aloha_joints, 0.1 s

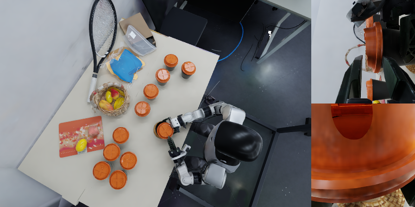R joints -16 -24 36 -12 21 8 6, 273 28 36, 66 72 -19, 73 -68 -3, 68. L joints 7 3 26 -24 68 -68 -10, 221 59 96, 71 -70 4, 3 -2 -100, 25. Camera 277 126 955, 11 -24 -96, -91 -41 0
[0.121, 0.049, 0.452, -0.415, 1.179, -1.189, -0.174, 0.31, -0.272, -0.419, 0.632, -0.207, 0.374, 0.137, 0.102, 0.83]

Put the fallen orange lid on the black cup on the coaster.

[0.120, 0.034, 0.449, -0.417, 1.198, -1.182, -0.171, 0.32, -0.274, -0.419, 0.629, -0.222, 0.380, 0.154, 0.095, 0.72]
